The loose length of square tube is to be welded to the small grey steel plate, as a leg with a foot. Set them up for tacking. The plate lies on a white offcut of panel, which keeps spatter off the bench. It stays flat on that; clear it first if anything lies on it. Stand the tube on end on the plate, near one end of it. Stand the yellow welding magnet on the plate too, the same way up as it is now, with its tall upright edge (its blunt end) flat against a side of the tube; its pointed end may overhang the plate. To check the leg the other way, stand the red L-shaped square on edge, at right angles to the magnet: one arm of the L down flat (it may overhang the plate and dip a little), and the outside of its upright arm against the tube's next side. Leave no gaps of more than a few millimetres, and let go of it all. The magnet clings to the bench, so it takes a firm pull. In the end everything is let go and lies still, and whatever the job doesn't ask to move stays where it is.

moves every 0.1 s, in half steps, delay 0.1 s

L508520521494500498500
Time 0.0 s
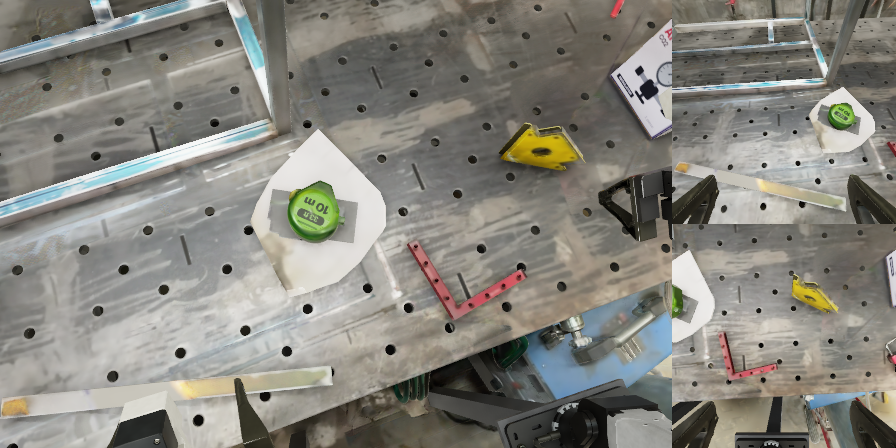C573 R590621297487590541596502527093 L474616244476553582596501527093

L519540541487500496500
L520550552485498496500
L501548552484482497500
L486546554484472497500
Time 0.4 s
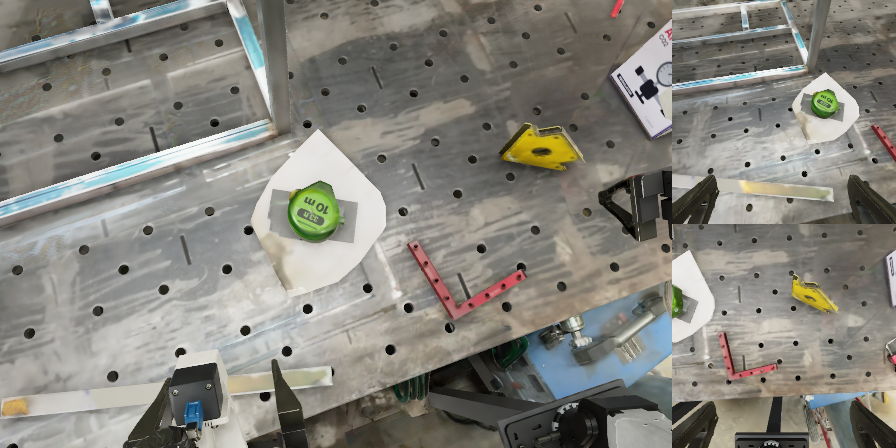C573 R590621297487590541596502527093 L481621249487559580599500516093

L488550563484474497500
L484536547490476499500
L488534549492478500500
L497534553492482500500
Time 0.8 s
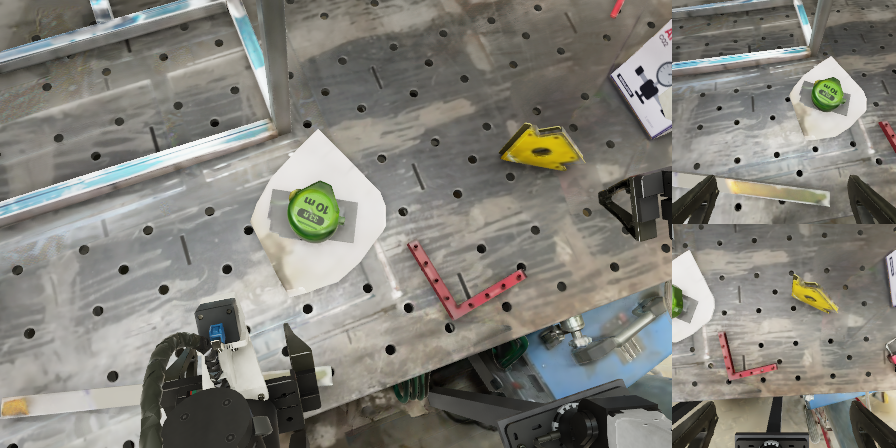C573 R590621297487590541596502527093 L483631258485569570598500521093

L509544563488486497500
L506538552490488497500
L504538551490486497500
L508540552490488497500
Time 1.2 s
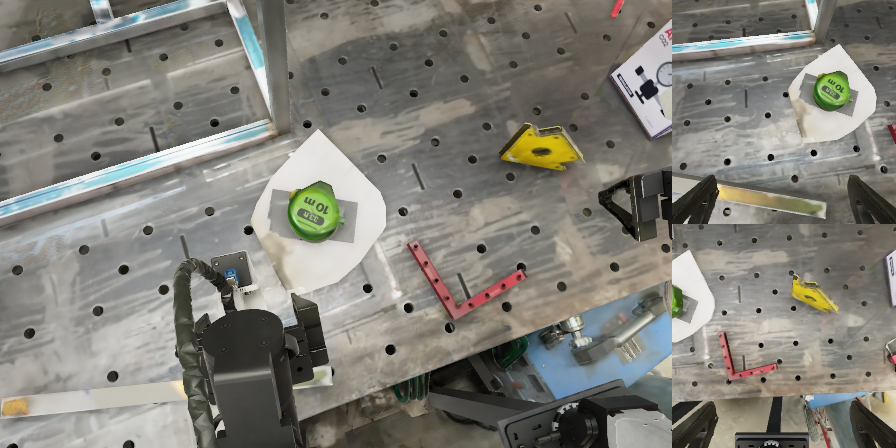C573 R590621297487590541596502527093 L486639267485577562597500524093

L517542563490490497500
L510530551492490498500
L511526555494490498500
L512520560497492497500
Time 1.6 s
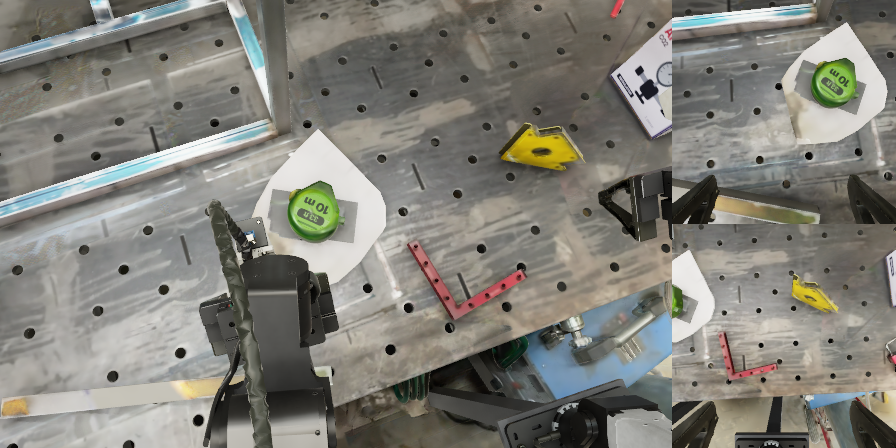C573 R590621297487590541596502527093 L489649273486583554597501525093

L520528575493492496500
L514522558495494496500
L516524559494494498500
L516524559494494498500
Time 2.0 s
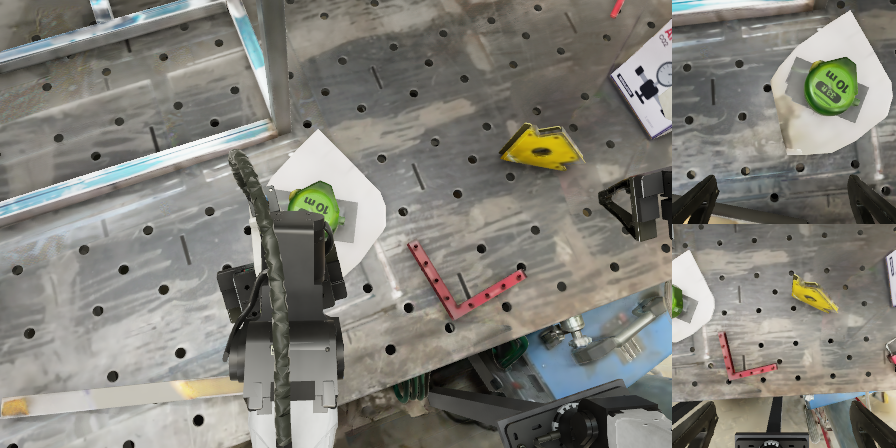C573 R590621297487590541596502527093 L492656282487588546597501526093

L523534571490494497500
L517528557492494498500
L517530555490494497500
L519532556491494495500
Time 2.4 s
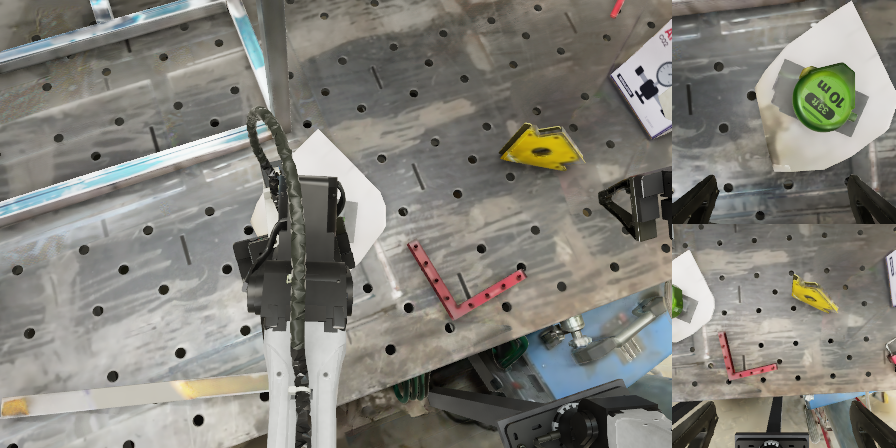C573 R590621297487590541596502527093 L495663291488591539596501527093

L523538563487494494500
L522538546487496496500
L521534535487496494500
L519526526487496494500
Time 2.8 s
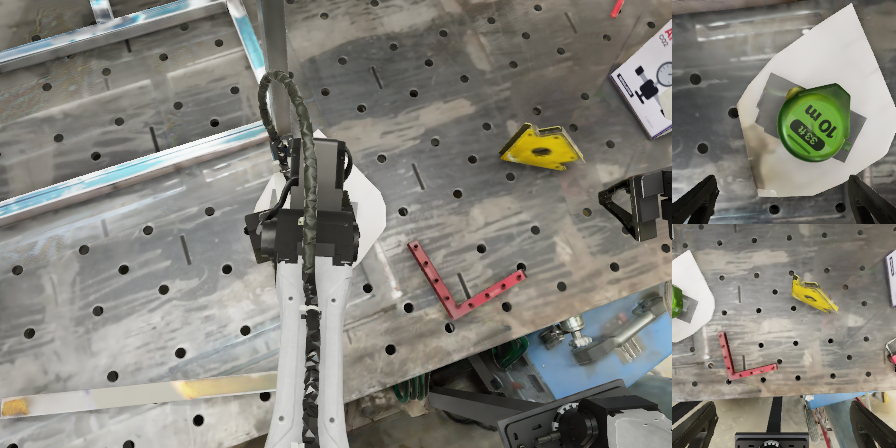C573 R590621297487590541596502527093 L498669299489593534596501528093

L517524526489496495500
L517524522488498497500
L517522513488498497500
L514518508488498497500
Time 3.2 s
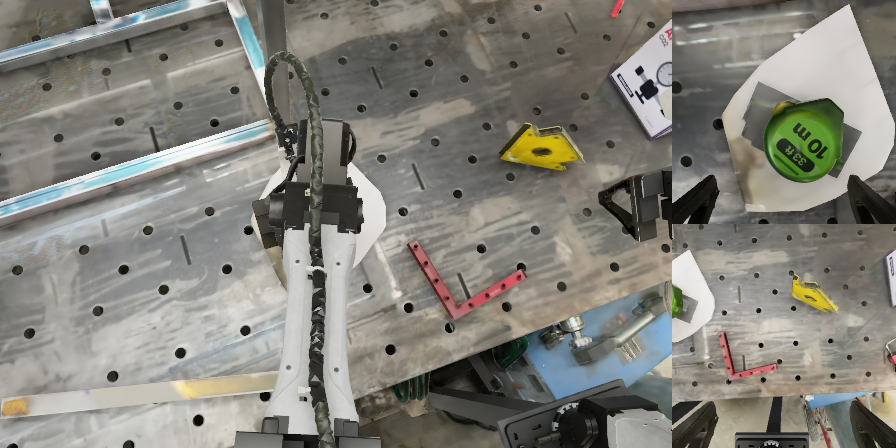C573 R590621297487590541596502527093 L500673305490595530596501529093

L513516506490498497500
L511516505490498497500
L511518505490498497500
L510518507490498497500
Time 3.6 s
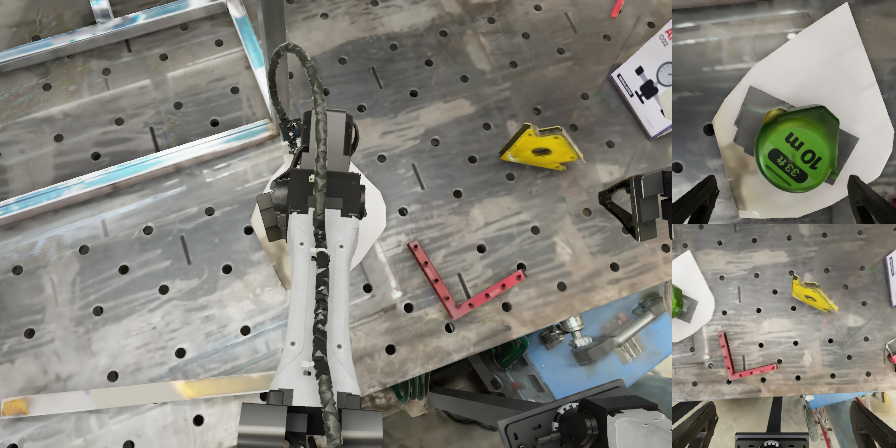C573 R590621297487590541596502527093 L501675307491596528596501529093

L510514503490498497500
L509508498492498498500
L508506494494498498500
L506506493494498498500
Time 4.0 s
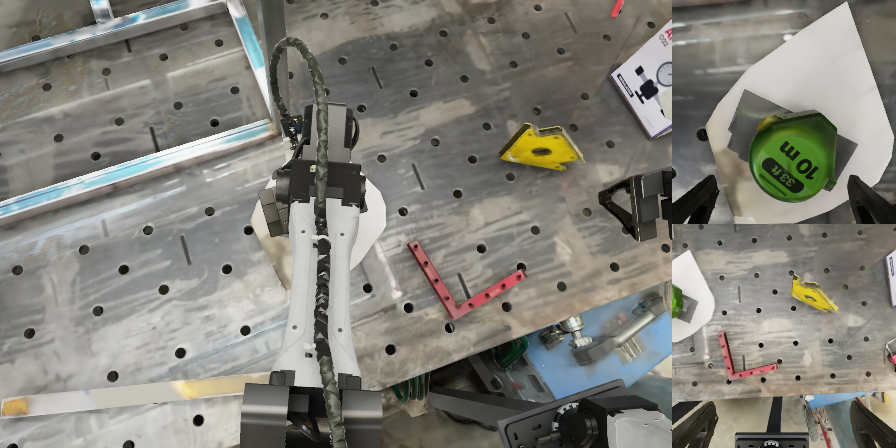C573 R590621297487590541596502527093 L502676309492596526596500529093

L506504493
L506504493
L506506495
L503506497
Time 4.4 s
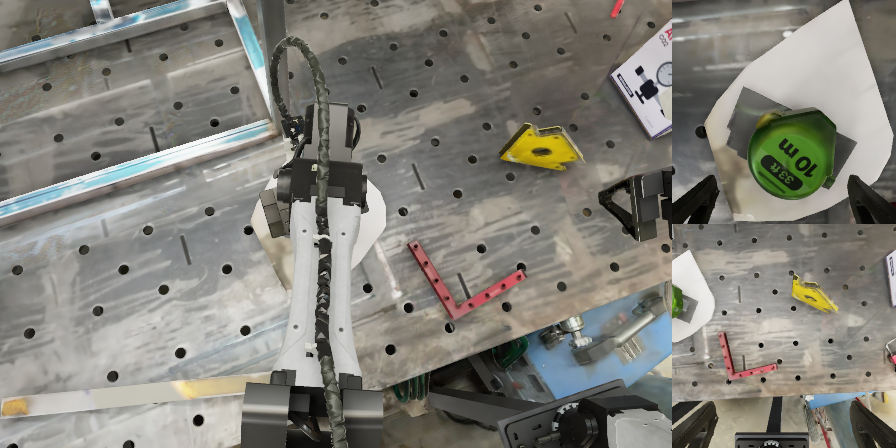C573 R590621297487590541596502527093 L502676308492597525595500530093

L501504498
hold
hold
hold
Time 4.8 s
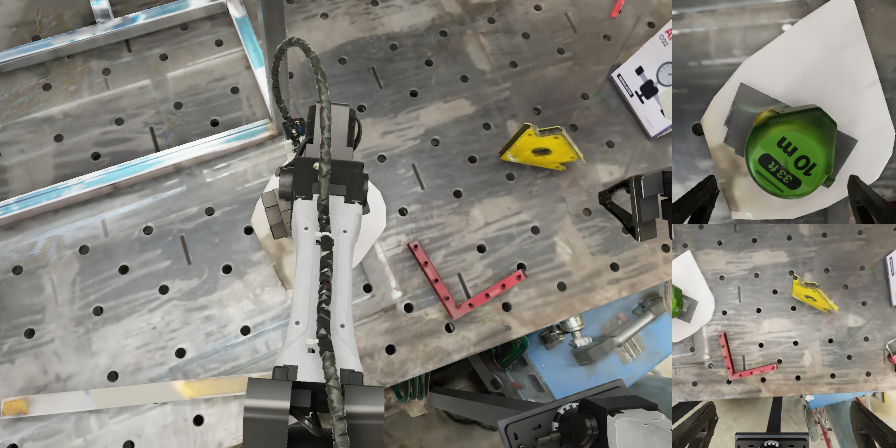C573 R590621297487590541596502527093 L503677308492597523595500530093

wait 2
L503520503
L507536504502502501500
L509542505
L508548502
L504544501
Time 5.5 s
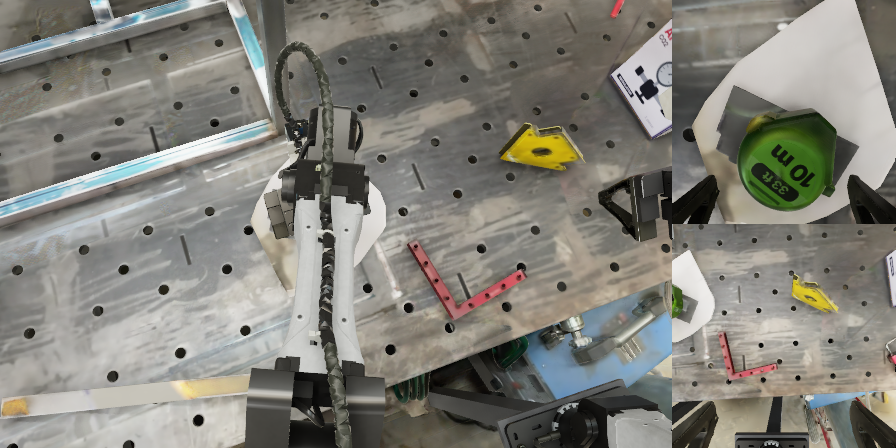C573 R590621297487590541596502527093 L503679308493597524596500530093

L501540502
L500532500
L500528500504500501500
L499526498
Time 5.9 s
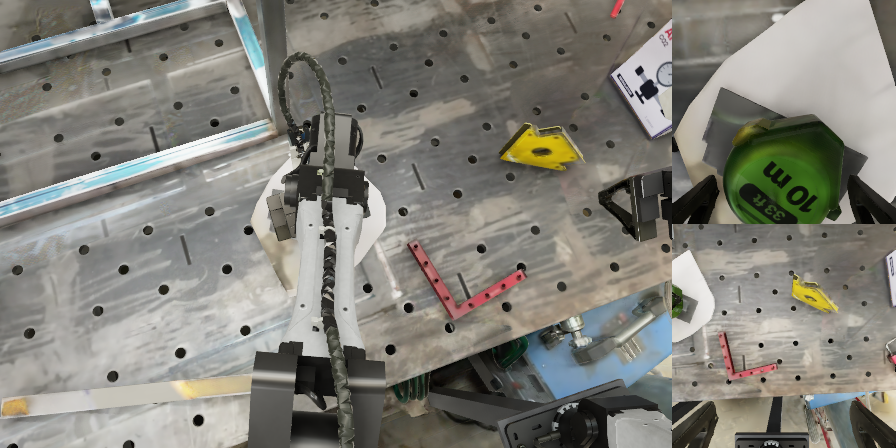C573 R590621297487590541596502527093 L504685309493597524596500529093

L499528498
L499522498
L499522498
L499524496
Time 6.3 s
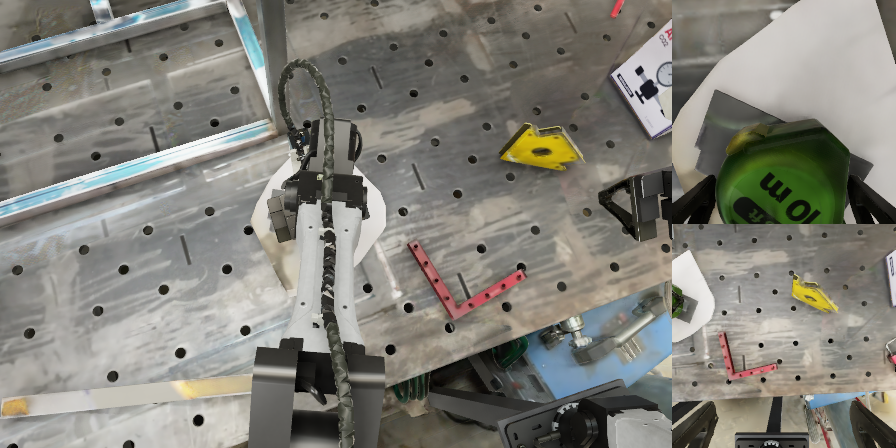C573 R590621297487590541596502527093 L504687309493597525596500529093

L500524494
L500520494
L498516493
L498514493
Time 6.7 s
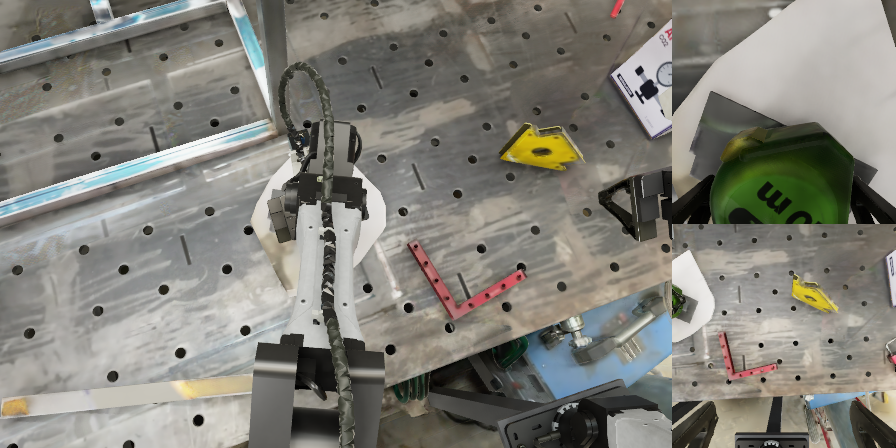C573 R590621297487590541596502527093 L504688310493596526596499529093

L498514493
L498514491
L498510493
L499506498
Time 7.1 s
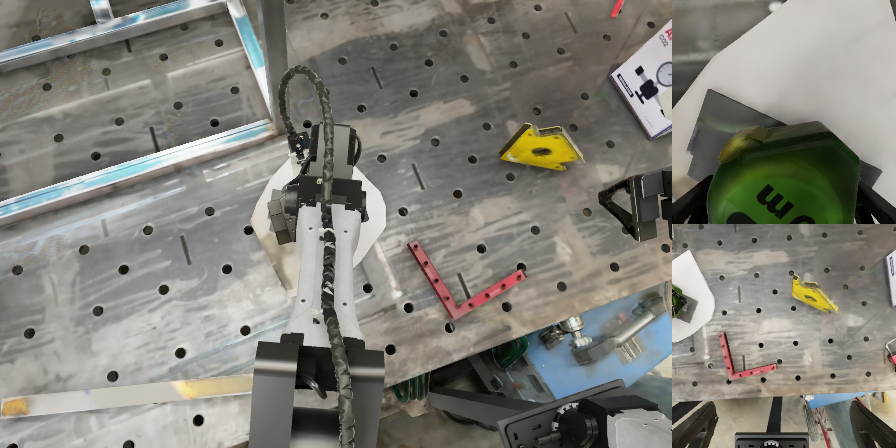C573 R590621297487590541596502527093 L504689309493597525596500529093

hold
hold
hold
hold
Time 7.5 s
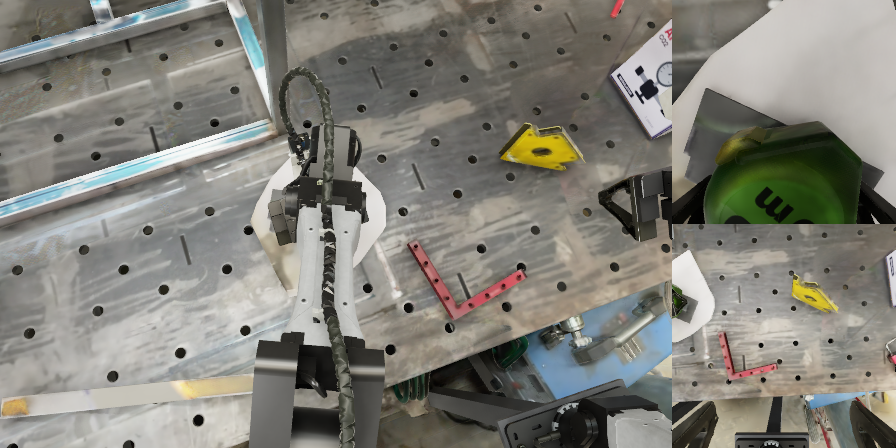C573 R590621297487590541596502527093 L504690309493596525596499529093

hold
L499500498499500502460
L499500498499500502460
L498500499500500500460
L499500498500500500460
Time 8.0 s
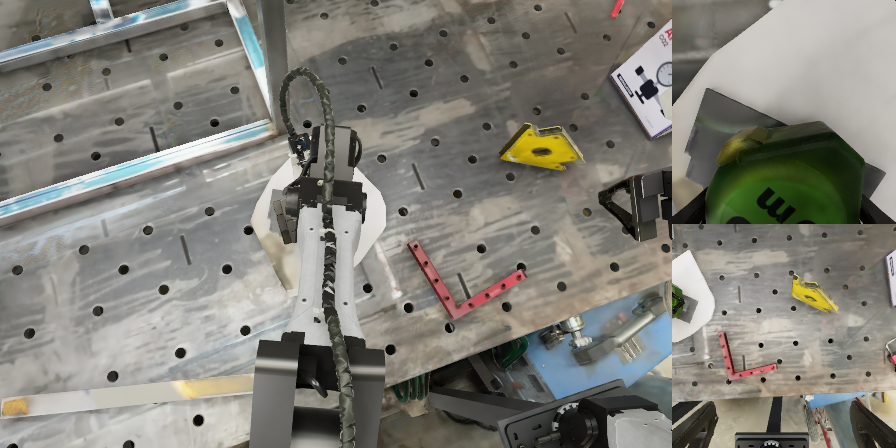C573 R590621297487590541596502527093 L504690309492596525596500529078

L499500498500500500460
L499476498
L501454498
L499418498
L499382502
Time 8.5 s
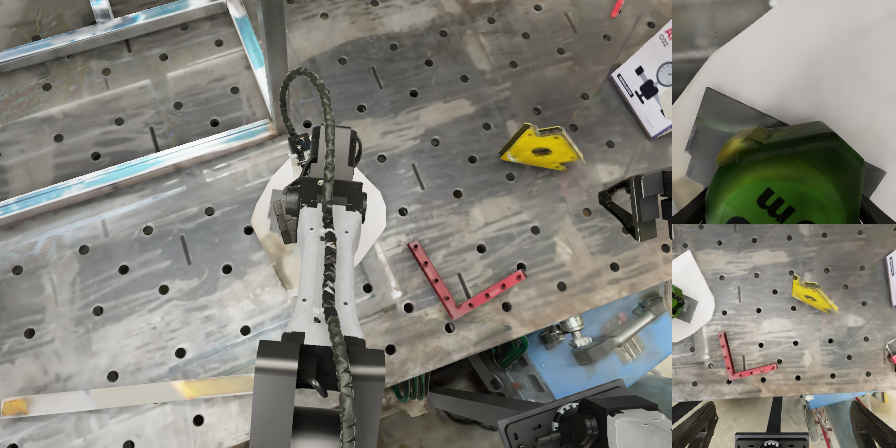C573 R590621297487590541596502527093 L504690309492596525596500529078

L501388511506500500490
L500406515511500499490
L500432506511500499490
L499450504509500498490
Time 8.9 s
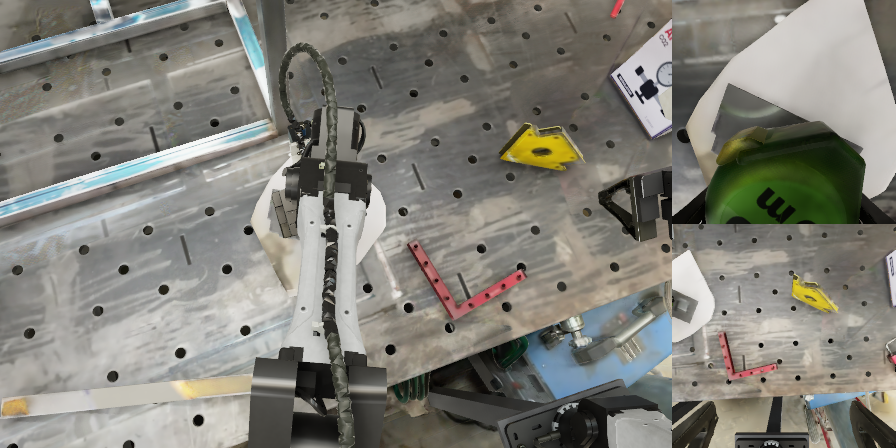C573 R590621297487590541596502527093 L504681308492597521596502529078

L500452508511500499490
L500450513511500499490
L500454515513500500490
L502462515511500499490
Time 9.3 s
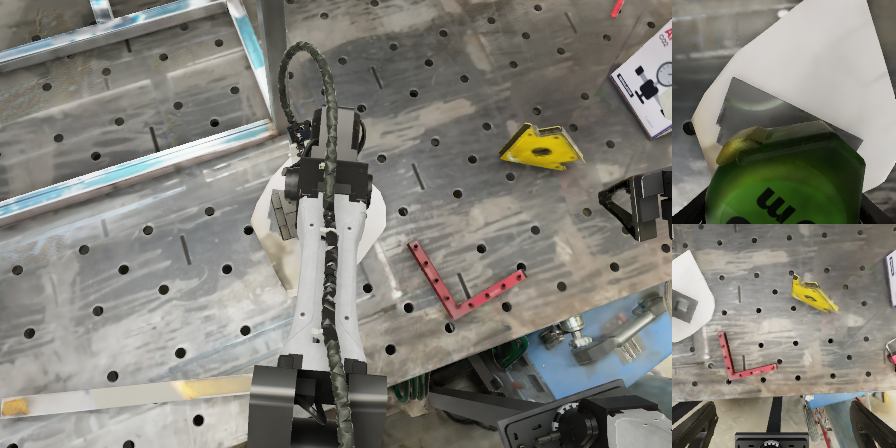C573 R590621297487590541596502527093 L504679307492597521596502529078

L501480511506500500490
L500494506
L499504502
L500508500
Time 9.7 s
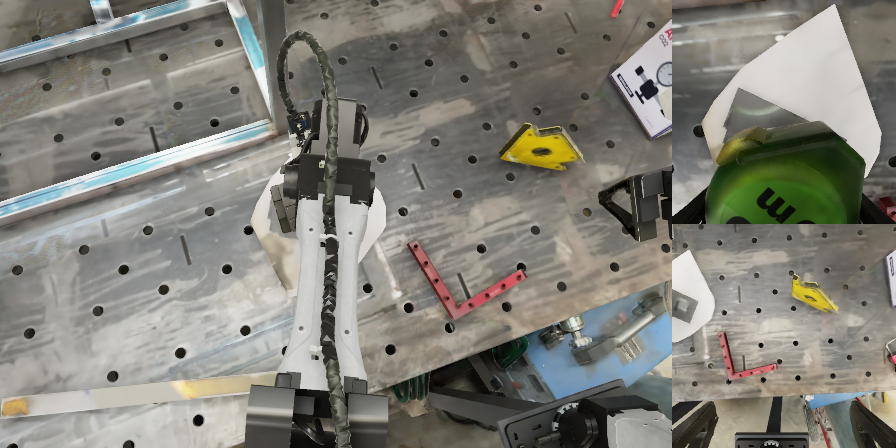C573 R590621297487590541596502527093 L504674309492596526596500529078

L500508500
L500508500
L500506500
L500506500
L500506500
L500506500
L500506500
L471508492498492499490
L444510486498484499490
L421514479498478499490
L402516471498474499490
L401510469501474498490
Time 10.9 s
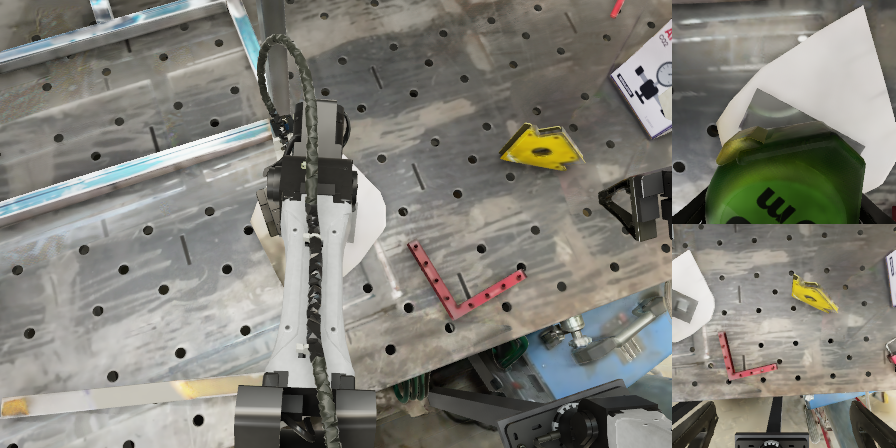C573 R590621297487590541596502527093 L499675308491597524594501533078

L433498480504482499490
L436490483506482500490
L432488484506482500490
L417492476506478500490
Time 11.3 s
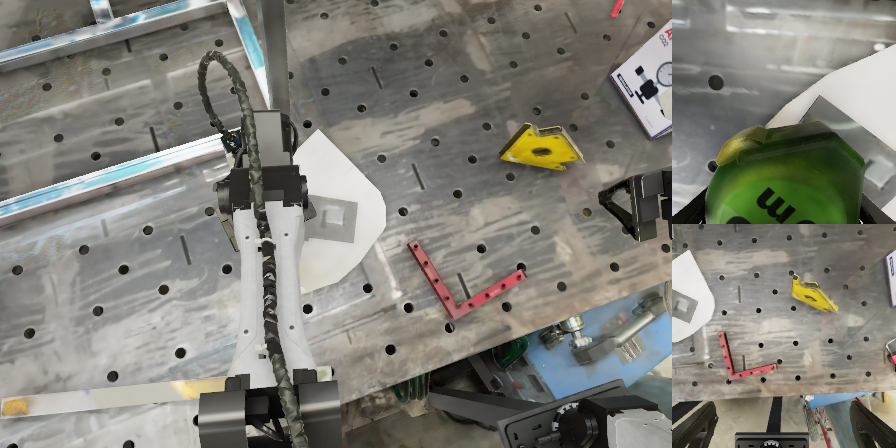C573 R590621297487590541596502527093 L485679304488597520589502545078

L430494475504480499490
L432496476504482499490
L433498478504482499490
L422502475504480499490
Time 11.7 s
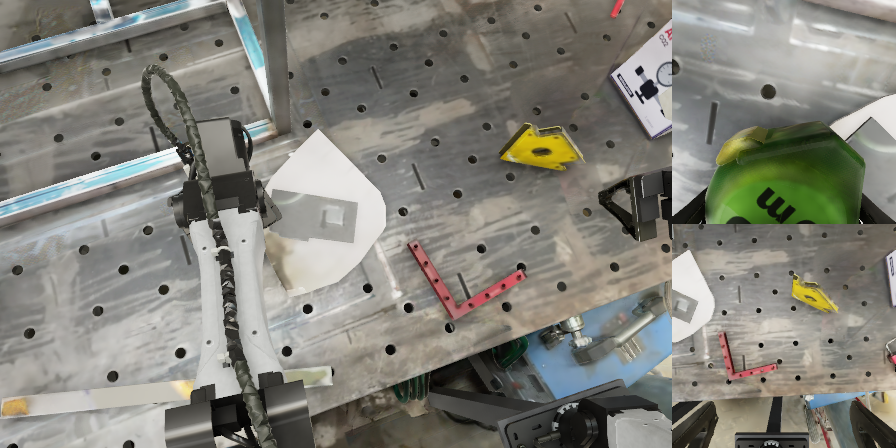C573 R590621297487590541596502527093 L472679301486597519583502556078

L436502477504482499490
L442516479502484499490
L457528483502488499490
L461534484501490498490
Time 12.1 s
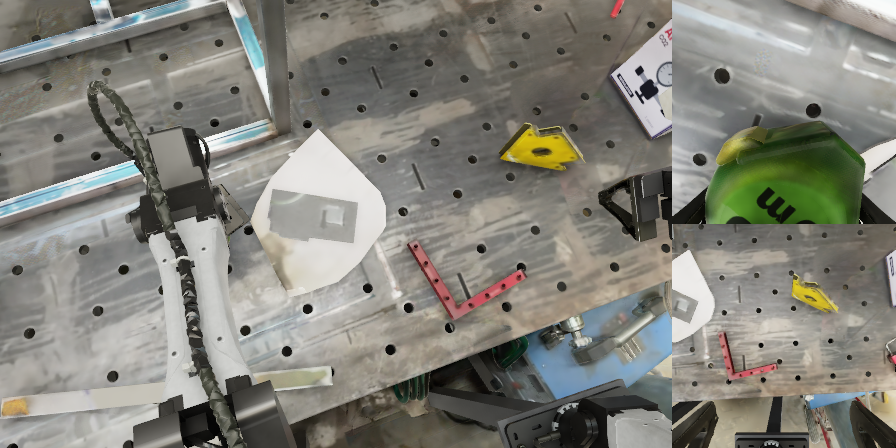C573 R590621297487590541596502527093 L461680299483597518577501564078

L471534485501492498490
L481540488499494498490
L493546490
L498548491
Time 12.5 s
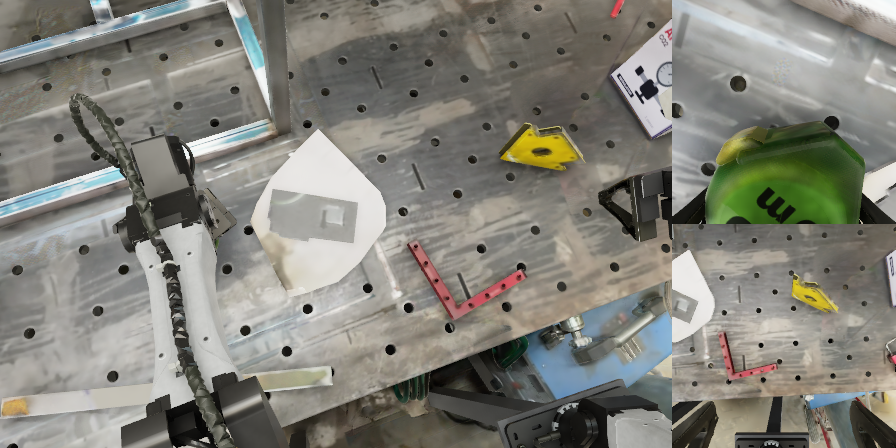C573 R590621297487590541596502527093 L457682298482597519574501567078

L501546490
L500536492
L500532494
L500534494
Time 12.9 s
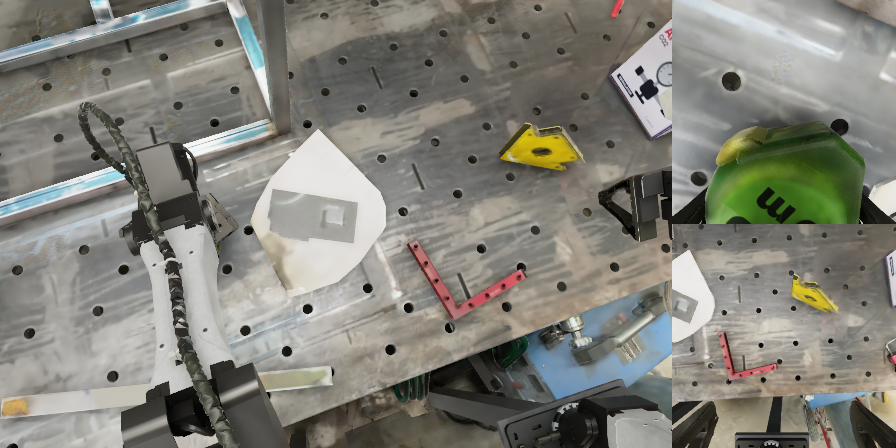C573 R590621297487590541596502527093 L457686298482597518574501567078

L500538492
L501538490
L501530488
L501524490
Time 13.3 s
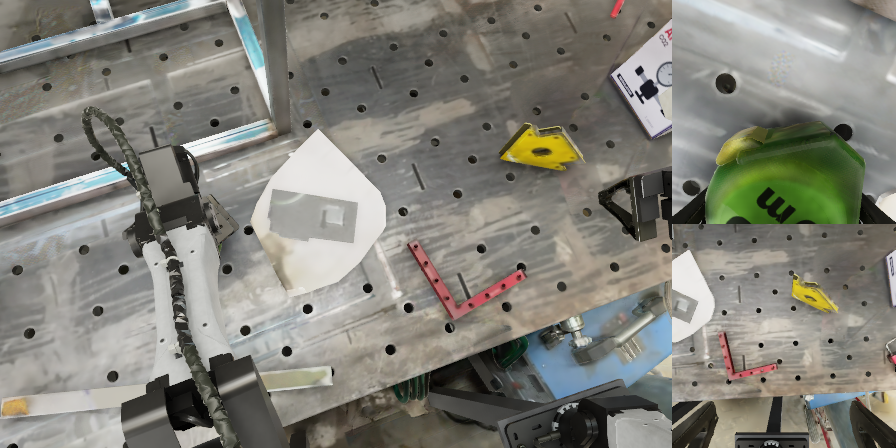C573 R590621297487590541596502527093 L457688298482597519574501567078

L501520490
L501518490
L501520488
L501520488
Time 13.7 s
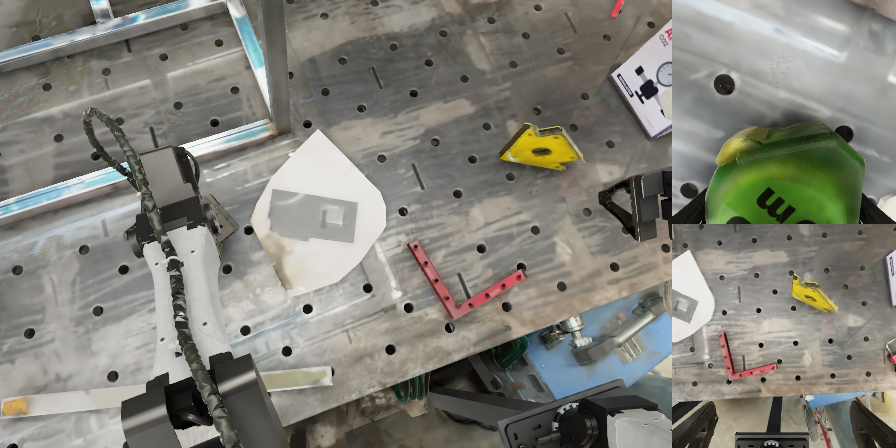C573 R590621297487590541596502527093 L457689298482597519574501567078

L501516490
L500510494
L499504498
hold
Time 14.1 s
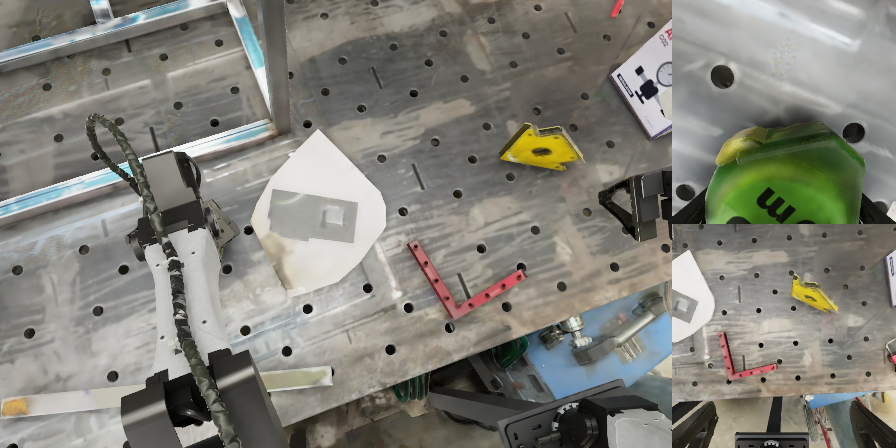C573 R590621297487590541596502527093 L458691297483597518574501567078

hold
hold
hold
hold
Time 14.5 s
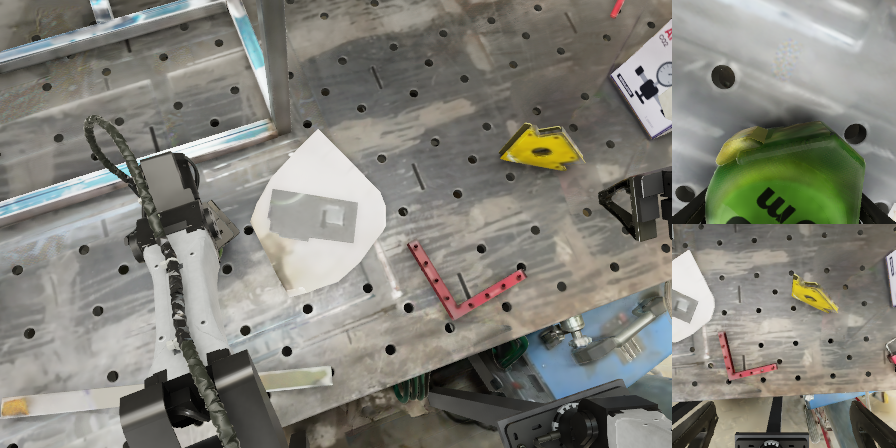C573 R590621297487590541596502527093 L457691297483597518574501567078

hold
L500500500500500500517
L500500500500500500517
L500500500500500500515
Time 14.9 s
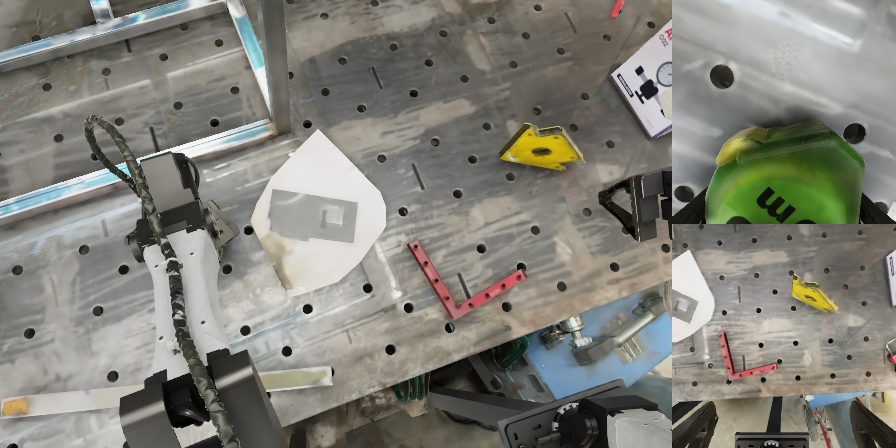C573 R590621297487590541596502527093 L457691297483597518574500567085

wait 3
L504478495
L507456492
L510420488
L511382491
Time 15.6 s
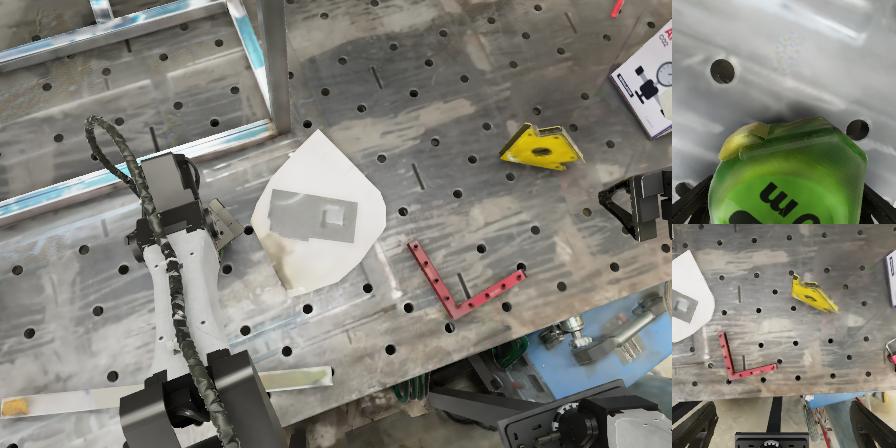C573 R590621297487590541596502527093 L458691295484597516574501567093

L506392500506500502500
L506424500
L510468493
L511490491
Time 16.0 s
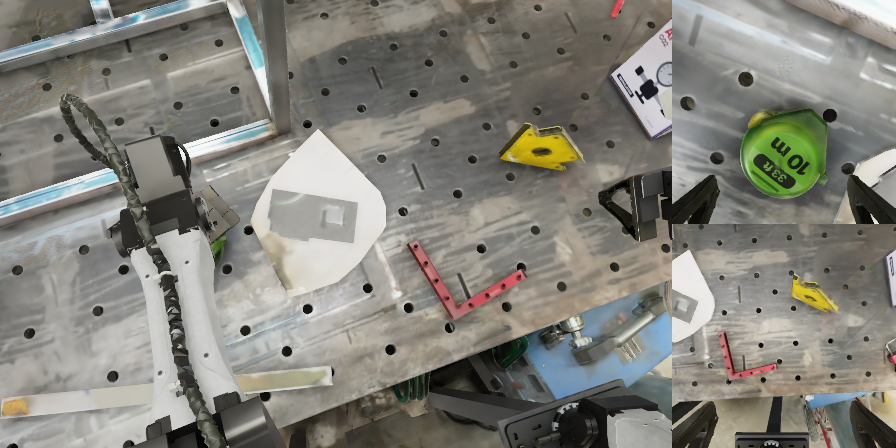C573 R590621297487590541596502527093 L458678296483597519574500567093

L509488496
L504488499
L501486504
L500486508
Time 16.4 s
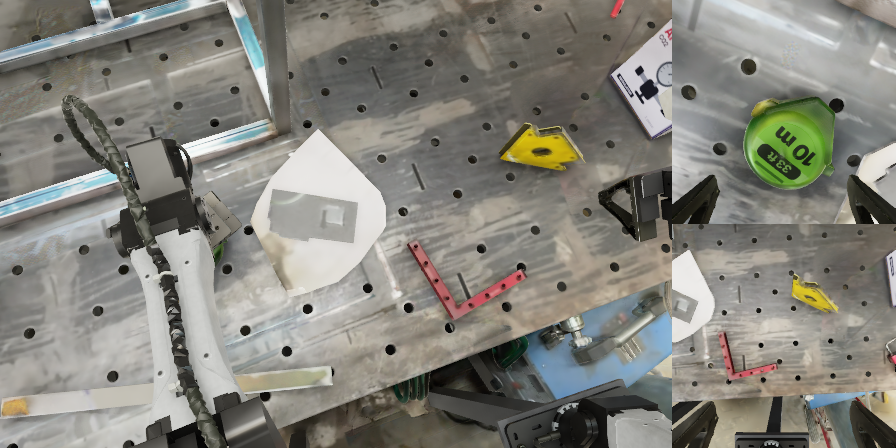C573 R590621297487590541596502527093 L459678294484597516574501567093

L500486508
L500490506
L501494504
hold
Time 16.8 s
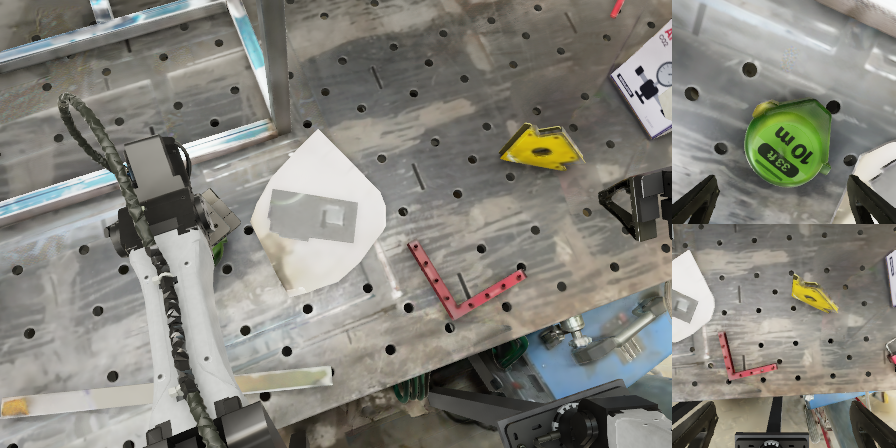C573 R590621297487590541596502527093 L458677294483597517573501568093

hold
hold
R482524497493498496460 L499472502
R467550492485496494460 L499442502
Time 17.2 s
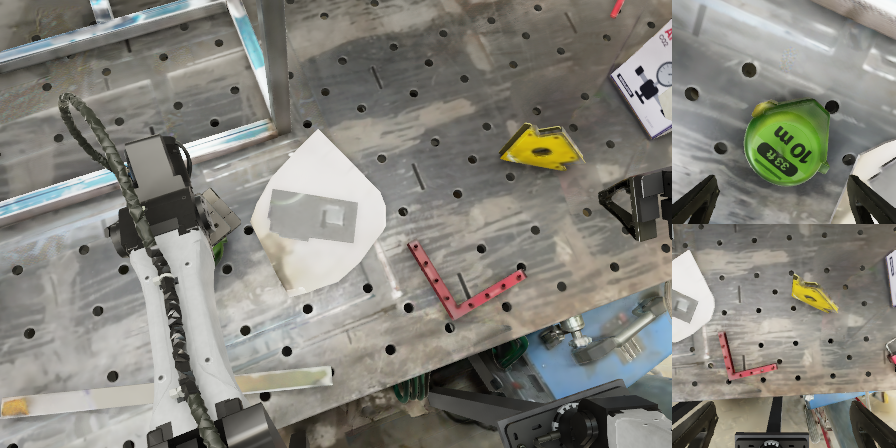C573 R590621297487590541596502527093 L458677295483597517574500568093

R460560493483494493475 L500432500
R462564495484496491500 L502424494
R462564501486498492500 L504426485494500498500
R456570502484498489500 L508428481490500497500
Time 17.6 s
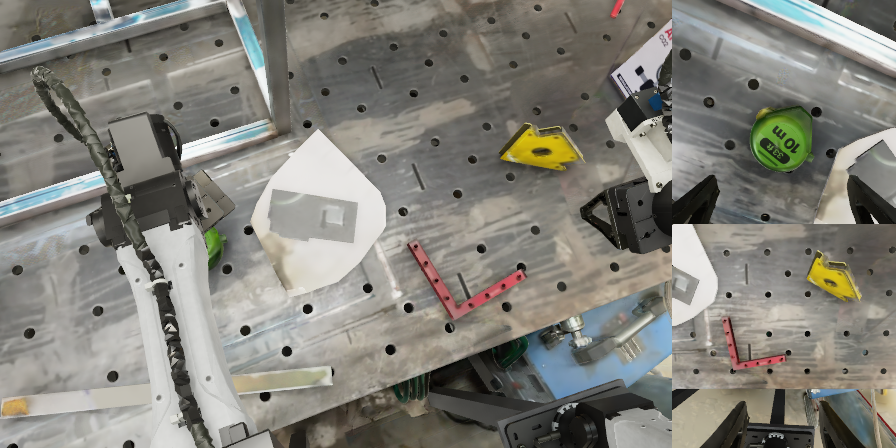C573 R584629294487594531595502532051 L457666297482596521574499568093

R454574501482498489500 L508428479490500497500
R454576501482500489500 L507430477488500497500
R456574502482500489500 L507436475487500496500
R454574499482500489500 L507468475485500496500
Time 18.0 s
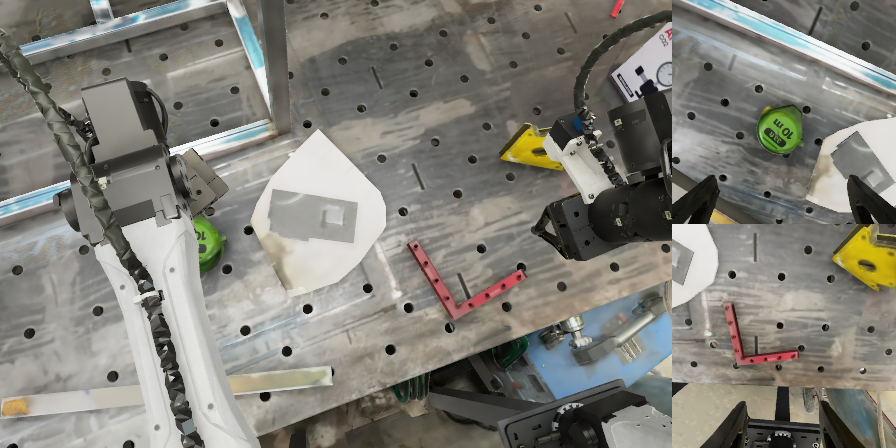C573 R575642292492598518593501537051 L457648298481595524574497568093

R452574499482498489500 L507508477483500495500
R453576497482498489500 L506540479479500494500
R454576495482498489500 L503542484483500495500
R454578495481498488500 L500540492485500496500
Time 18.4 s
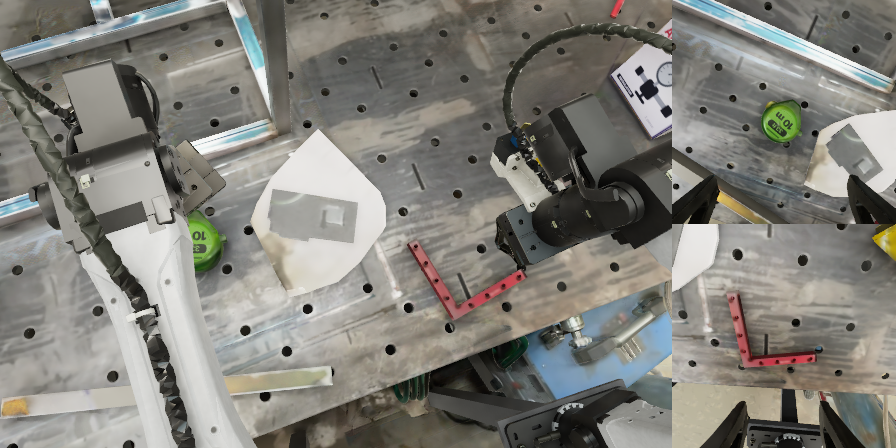C573 R568652291496600508592500540051 L458641296481595524574498568093

R454576493481498488500 L500540494487500496500
R454578493481498488500 L500536494488500497500
R453578488481496488500 L499524496492500498500
R456572487480496490500 L499508498
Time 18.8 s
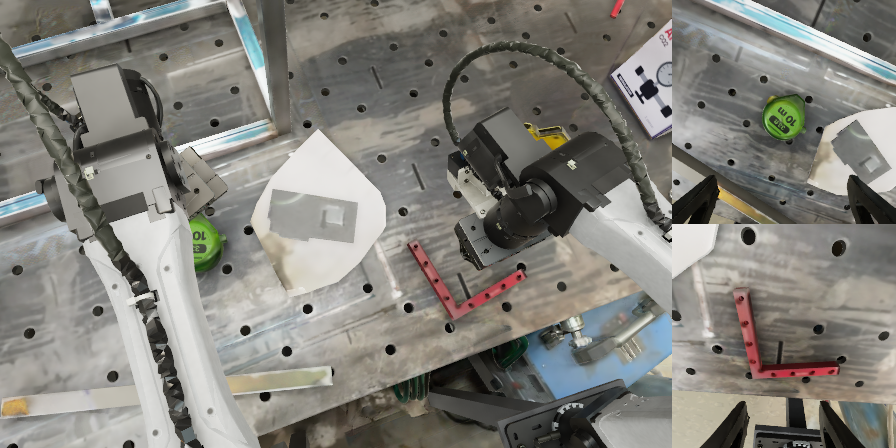C573 R559666290502600497590499543051 L458646295483597519574500568093

R468554489486498492500
R474542490487500494500
R475532493488500497500
R473532492488498497500
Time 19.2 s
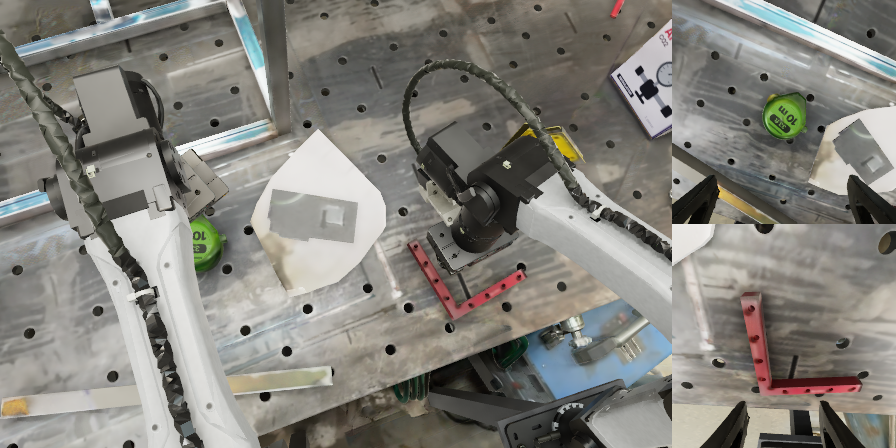C573 R555675289507599490589498545051 L459647295483597518574500568093

R475528493488498497500
R477522493490498497500
R481516494492500498500
R481514494492500498500
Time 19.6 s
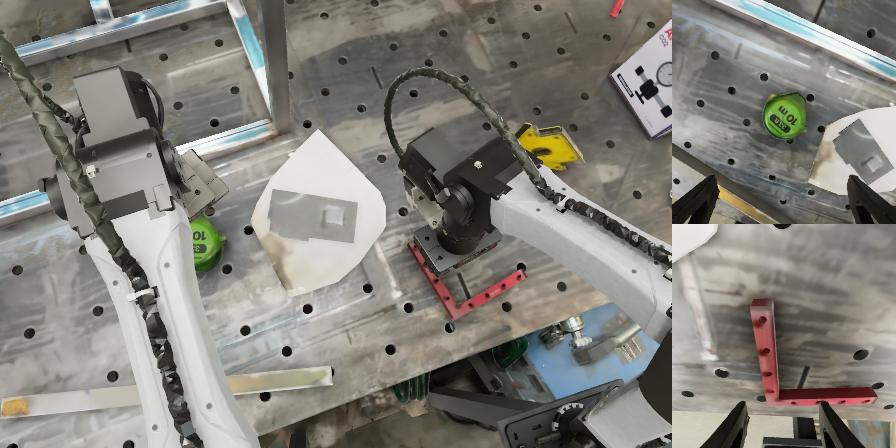C573 R552680289509599485588499547051 L459647295483597518574500568093

R483514493492500498500
R483514493492500498500
R486514492492500498500
R488510492494500498500
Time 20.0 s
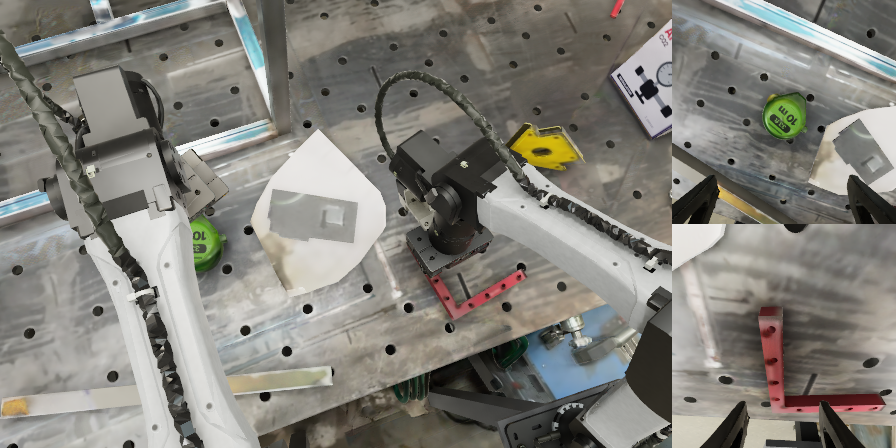C573 R550682289510598484588499547051 L459647295483597518574500568093

R492504493
R493502494
R495502494
R495500494
R495500494
R495500494
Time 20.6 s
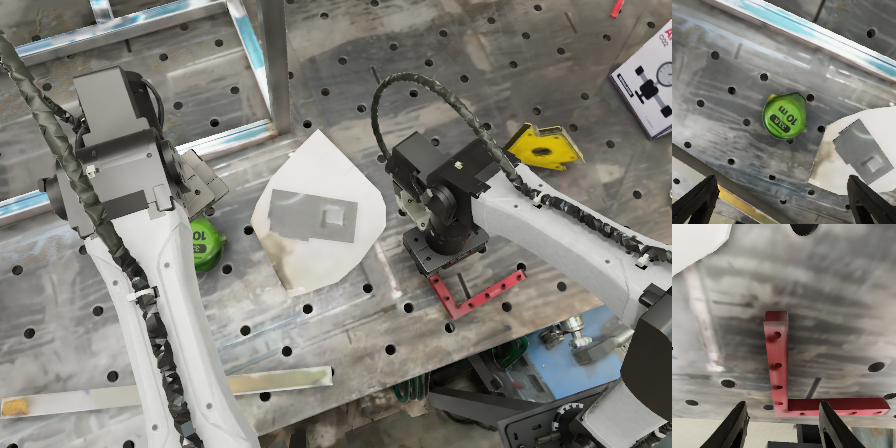C573 R549683289510598483588499547051 L459647295483597518574500568093

R498502493
R502500492
R504500495
R503498497
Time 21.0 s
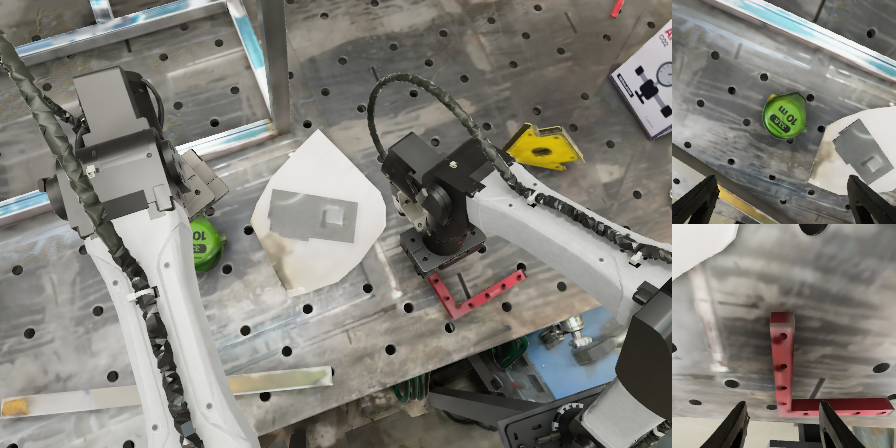C573 R548683288510598482588500547051 L459647295483597518574500568093

hold
hold
hold
hold
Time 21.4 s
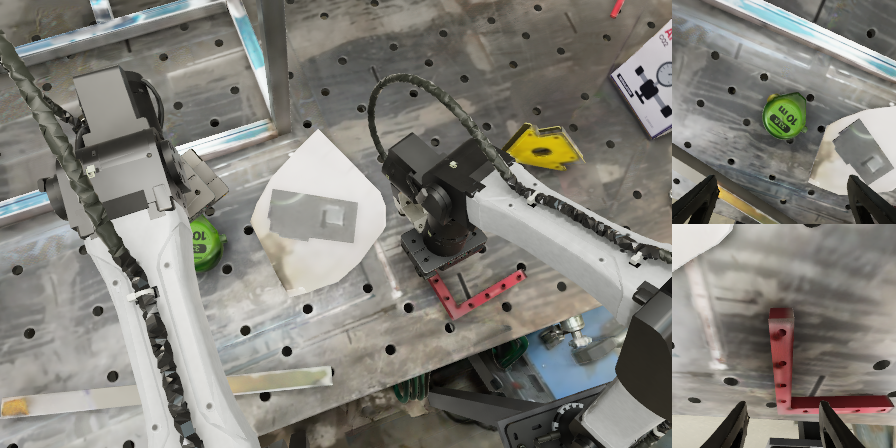C573 R549683288511598481588499547051 L459647295483597518574500568093

R500516500
R501526498
R501536496
R504536495
R501534496
R499530498
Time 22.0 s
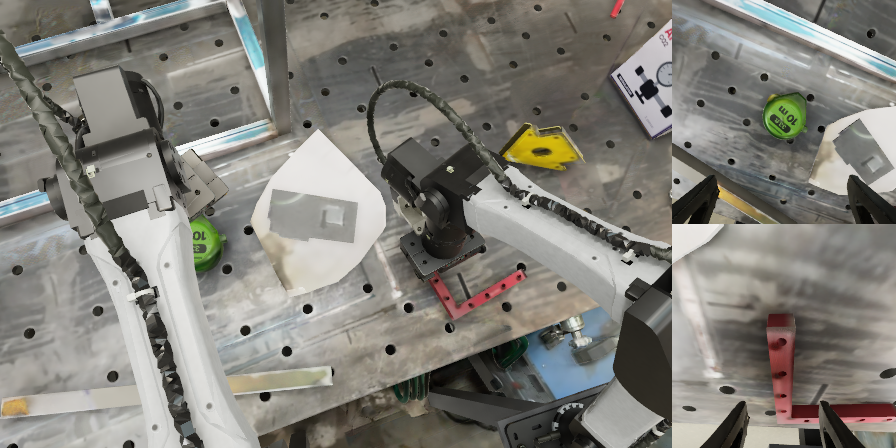C573 R549686287511598481588499547051 L458647295483597518574500568093

R501530496
R502530494
R502530494
R501530496
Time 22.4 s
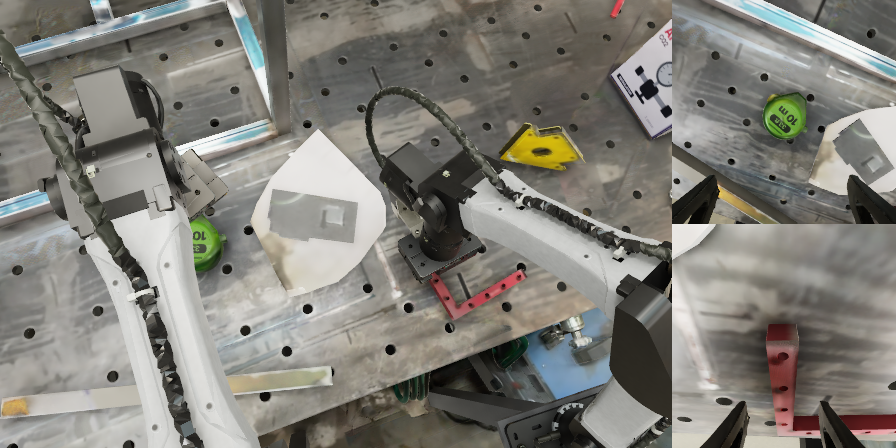C573 R549689287510598481588500547051 L458647295483597518574500568093

R501524496
R501518496
R503512497
R504512495
